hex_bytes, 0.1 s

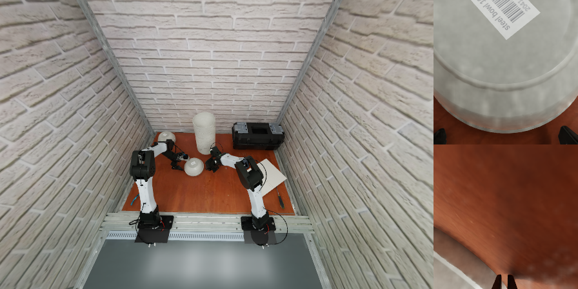R -69 862 472, -57 82 9, 60 49 -64, 5. L -252 852 503, 55 83 -7, -13 1 -99, 93. Camera 877, 1 77 64, 100 -1 0

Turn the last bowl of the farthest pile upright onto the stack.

7FD7FE80F7FE8087FBF16807809812800800800009
